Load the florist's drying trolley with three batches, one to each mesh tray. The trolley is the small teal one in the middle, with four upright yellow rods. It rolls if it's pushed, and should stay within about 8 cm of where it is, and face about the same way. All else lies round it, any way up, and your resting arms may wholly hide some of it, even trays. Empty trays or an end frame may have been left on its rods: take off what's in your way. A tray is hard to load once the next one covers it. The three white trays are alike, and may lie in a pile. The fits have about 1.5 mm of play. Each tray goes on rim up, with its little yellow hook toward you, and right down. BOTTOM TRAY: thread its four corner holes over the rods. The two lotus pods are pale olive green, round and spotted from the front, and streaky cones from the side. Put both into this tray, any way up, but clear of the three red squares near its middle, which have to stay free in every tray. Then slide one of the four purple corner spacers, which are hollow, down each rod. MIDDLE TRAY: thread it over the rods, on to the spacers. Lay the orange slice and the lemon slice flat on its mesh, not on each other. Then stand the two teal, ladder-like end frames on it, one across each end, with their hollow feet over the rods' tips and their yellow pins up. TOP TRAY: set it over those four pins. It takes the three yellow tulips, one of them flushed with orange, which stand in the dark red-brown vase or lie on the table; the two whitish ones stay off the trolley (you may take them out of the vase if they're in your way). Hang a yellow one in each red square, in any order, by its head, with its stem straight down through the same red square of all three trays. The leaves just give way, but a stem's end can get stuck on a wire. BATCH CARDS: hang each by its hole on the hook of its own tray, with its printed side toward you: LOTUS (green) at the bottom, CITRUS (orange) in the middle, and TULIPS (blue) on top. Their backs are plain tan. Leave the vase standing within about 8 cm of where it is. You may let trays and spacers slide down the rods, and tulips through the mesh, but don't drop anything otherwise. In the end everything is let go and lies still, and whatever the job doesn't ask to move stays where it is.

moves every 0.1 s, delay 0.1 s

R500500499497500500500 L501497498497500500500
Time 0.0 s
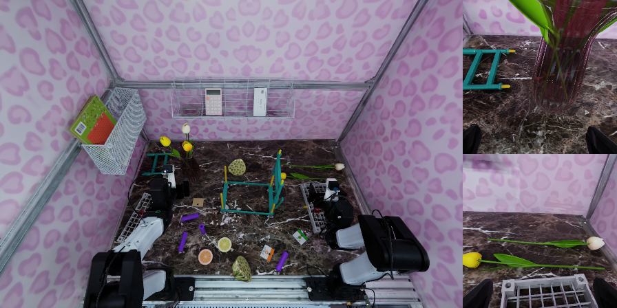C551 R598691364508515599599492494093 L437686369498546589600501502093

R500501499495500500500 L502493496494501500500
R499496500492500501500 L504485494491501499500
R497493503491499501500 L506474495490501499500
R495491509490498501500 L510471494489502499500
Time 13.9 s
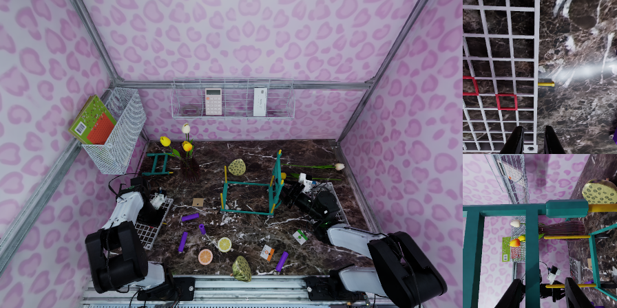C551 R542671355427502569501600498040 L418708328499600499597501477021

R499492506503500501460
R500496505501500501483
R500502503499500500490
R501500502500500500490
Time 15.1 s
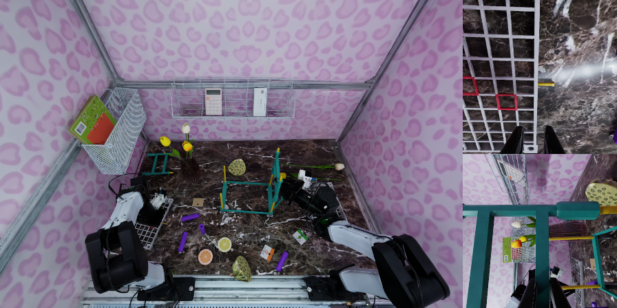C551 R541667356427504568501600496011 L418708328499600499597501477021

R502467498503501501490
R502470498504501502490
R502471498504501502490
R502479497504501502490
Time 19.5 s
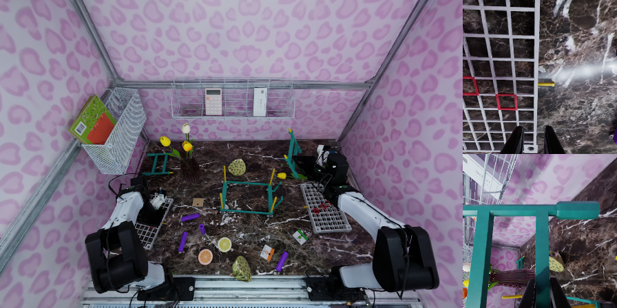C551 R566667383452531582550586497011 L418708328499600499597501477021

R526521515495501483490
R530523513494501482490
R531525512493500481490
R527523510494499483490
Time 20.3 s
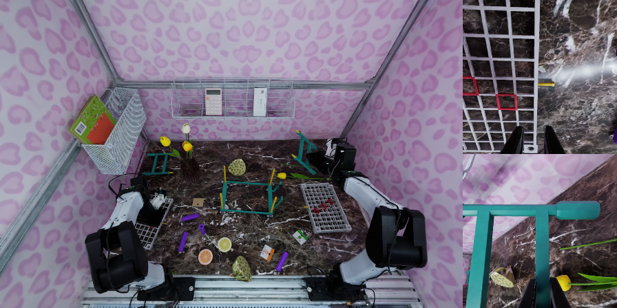C551 R586676392469550581575565488011 L418708328499600499597501477021

R533526503490497483490
R528524502491496485490
R531526501489496485490
R532527501488496485490
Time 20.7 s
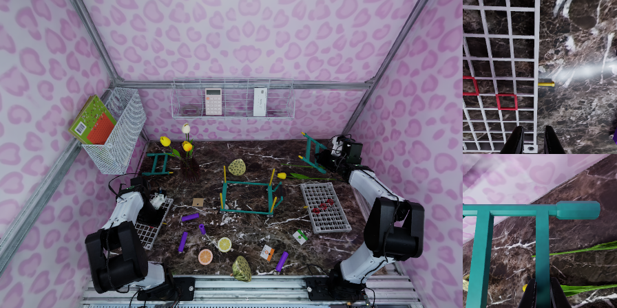C551 R597680395478559578584552484011 L418708328499600499597501477021

R527523501490496488490
R526524507490497487490
R524524512490496486490
R518524525491495485490
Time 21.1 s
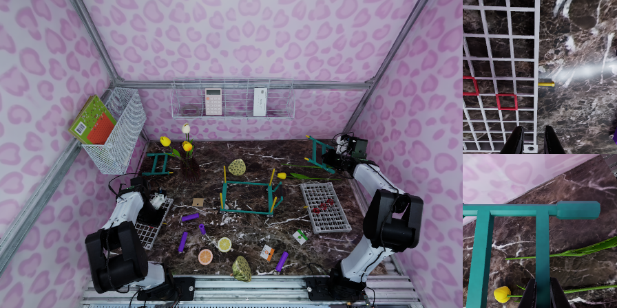C551 R607684398485567573590540482011 L418708328499600499597501477021

R512525531491494485490
R505523523492495488490
R501525523492494488490
R495526525492493488490
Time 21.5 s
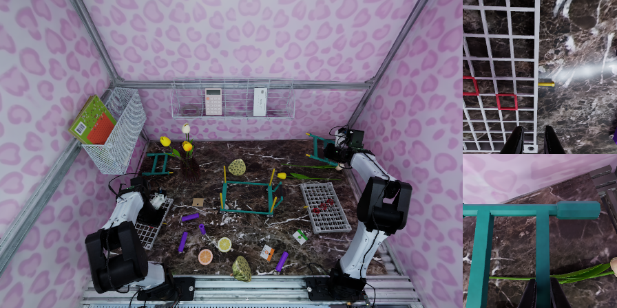C551 R614688409493571570595526484011 L418708328499600499597501477021

R494524524493494490490
R492529525492494489490
R492533524491494488490
R493529521493494489490
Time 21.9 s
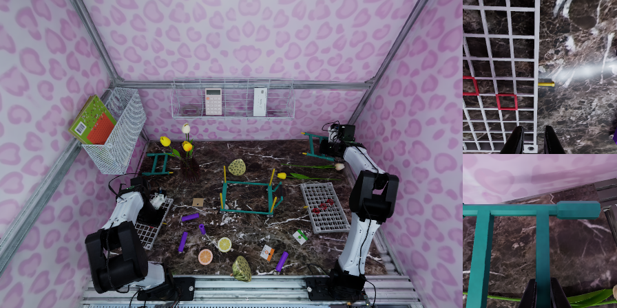C551 R613692420497573568598515488011 L418708328499600499597501477021

R491533521493494490490
R490534520494494490490
R491528518495496492490
R490532513496496494490
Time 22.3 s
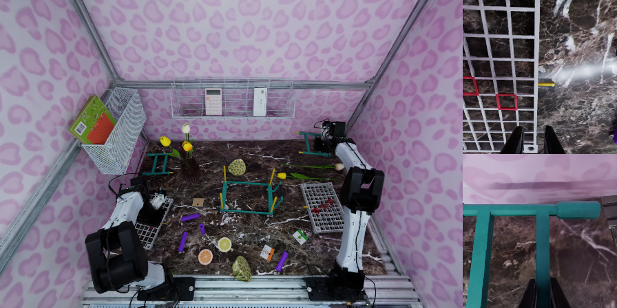C551 R612699429501574567600505493011 L418708328499600499597501477021

R490532508496497496490
R492527507497497497490
R493526505498498498490
R494523503498498499490
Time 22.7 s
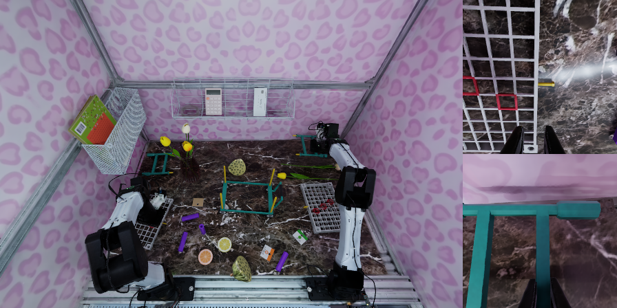C551 R611706432503576565600501495011 L418708328499600499597501477021

R494521503
R493522501
R493524499497498499490
R493525497496498500490
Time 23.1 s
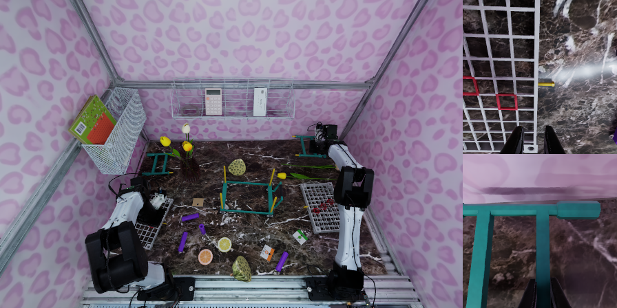C551 R611708433503575566600500495011 L418708328499600499597501477021

R493526496496498500490
R492529494495498500490
R492530493494498500490
R492528493494499500490
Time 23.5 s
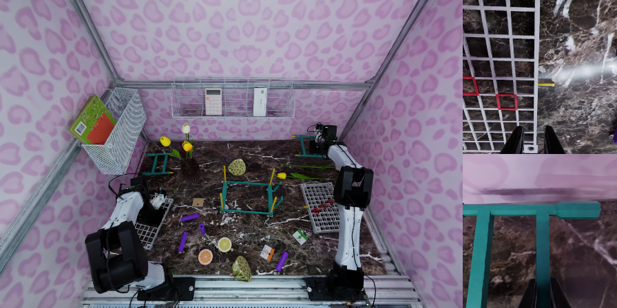C551 R611709434503575566600499496011 L418708328499600499597501477021

R492525494495499500490
R492523494495499500490
R492522494495498501490
R492522494495499501490
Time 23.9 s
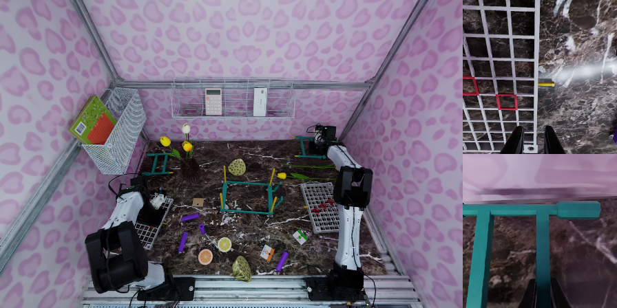C551 R611710434504575566600499496011 L418708328499600499597501477021

R493521494495499501490
R495515495497499501490
R498507497
hold
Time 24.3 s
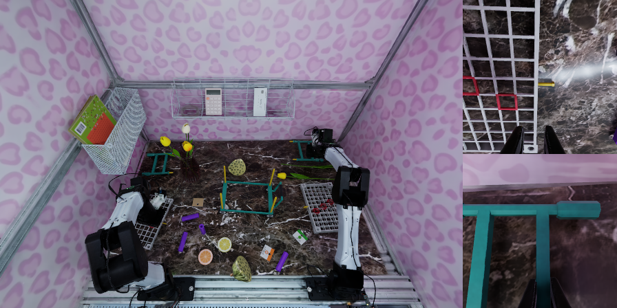C551 R609716432503578562600499497011 L418708328499600499597501477021

R501494502
R502493503
R502494502
R501494501
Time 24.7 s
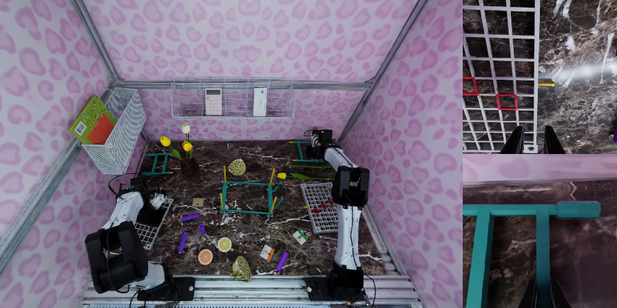C551 R609717432503578562600499497011 L418708328499600499597501477021

R501495501
R500495501
R500495501
R500495501
R500495501
R500495501
R500496501
R500496501
R500496501
R500496501
R500496501
R500496501
R500499501
R500502502500499500490
R500503502
R500502502500499501517
R500505500499499501517
R500507499498499501515
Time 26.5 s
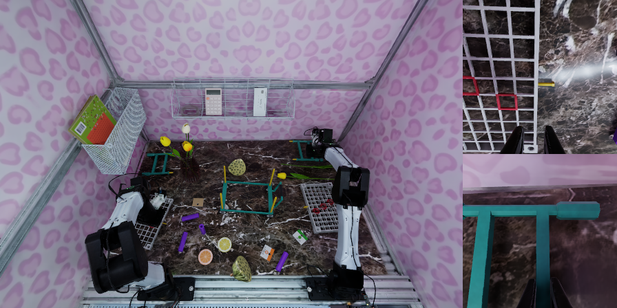C551 R609715433502577564600500497019 L418708328499600499597501477020

R500509498
R501511497
R501513495497500500500
R501515494496500500500
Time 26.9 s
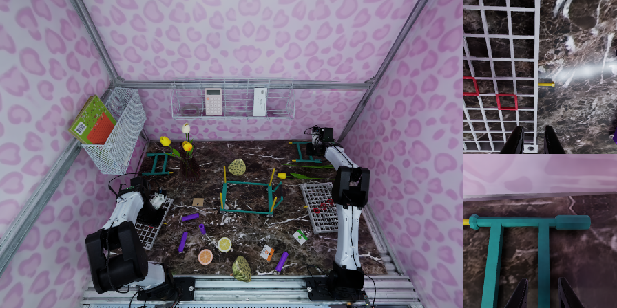C551 R608713434502576565600500498027 L418708328499600499597501477020

R501515495496500500500
R501514495496501500500
R501513496497501500500
R500510497
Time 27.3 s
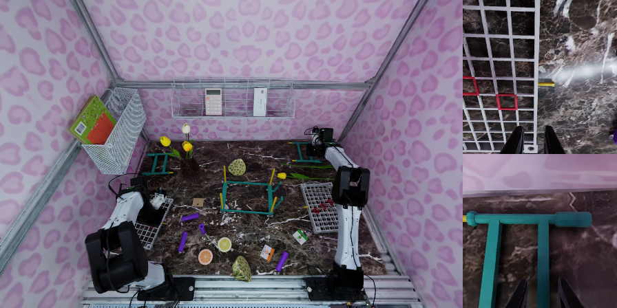C551 R608715433501577564600500498027 L418708328499600499597501477020

R500506498
R500504498
R501503499
hold
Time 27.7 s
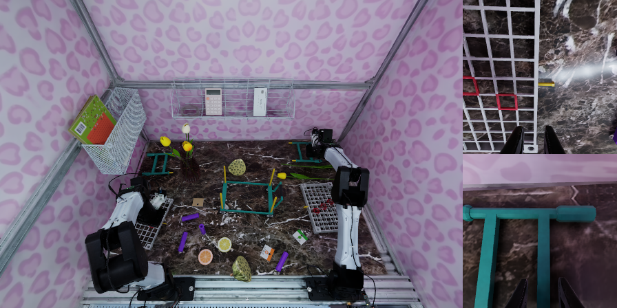C551 R608717432501578562600500498027 L418708328499600499597501477020

hold
hold
R499497497 L499505502501500500500
R499494494 L499509504502499500500
R499483486500499500500 L499515505
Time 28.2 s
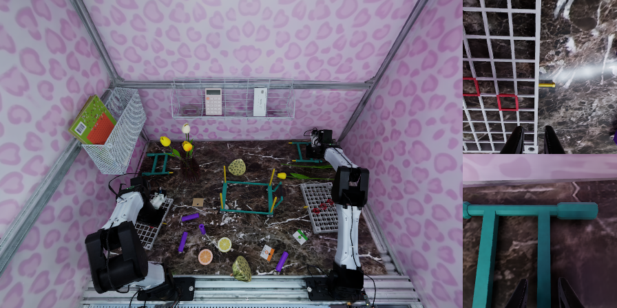C551 R608718432501579561600500498027 L418708329499600500597501477020

R499465483 L501521502
R498455474500498500500 L502524498
R499443473502497500500 L503524496
R499442480504497500500 L503519495
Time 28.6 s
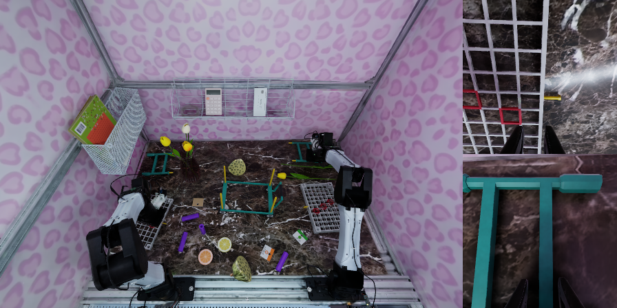C551 R608717424501582558600500498027 L418712331498600502597503477020

R498440480505496500500 L503516495
R497443478505495501500 L503515495498499498500
R495450474503495501500 L504515494497499498500
R495449472503494501500 L504514493496499498500
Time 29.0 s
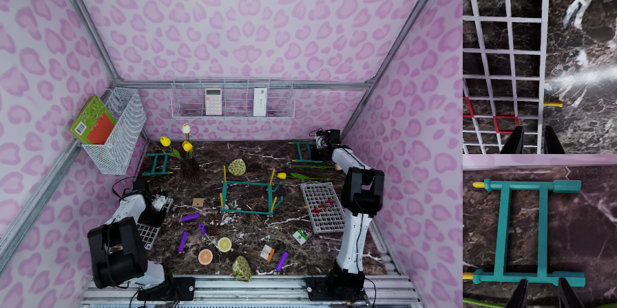C551 R608706418500581559600500499027 L418714330498600503597503478020

R494447470504494501500 L505514492496499498500
R494450470503494501500 L504513492496499497500
R493451467504494501500 L504511492496499498500
R493452465504494501500 L504510492496499498500
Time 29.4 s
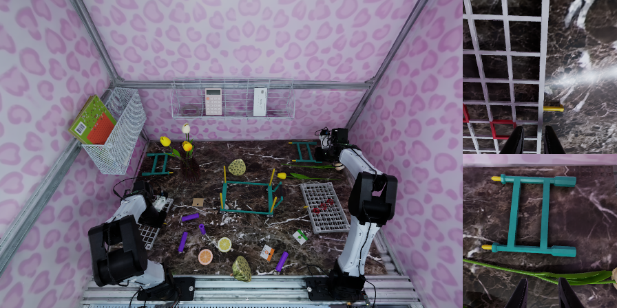C551 R608695409498581559600501503027 L418716330498600502597503478020

R492458464503494501500 L505509492496500498500
R491458463503494501500 L504509492496499498500
R491460462503494501500 L504509492496499498500
R490464461503494501500 L503507493497499498500
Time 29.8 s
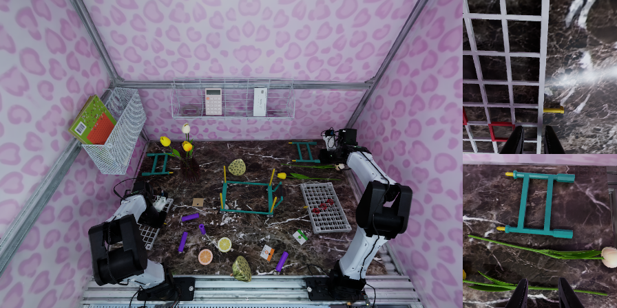C551 R606686399495580560600501506027 L418716330498600502597502478020

R490465460503493501500 L503506494498499498500
R488467458503493501500 L503506495
R488469458502492502500 L504506495
R486468458502491502500 L504506495498500498500
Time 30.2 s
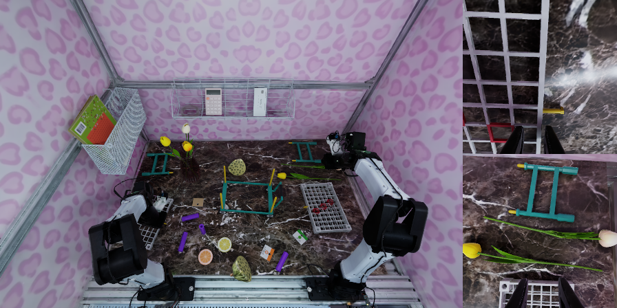C551 R604680387493580560599502510027 L418717330498600502598502478020

R485467458502490502500 L504506494497500498500
R484469459502490502500 L503506494497500498500
R483468458502490502500 L503506494497500498500
R482467458503489502500 L503506495
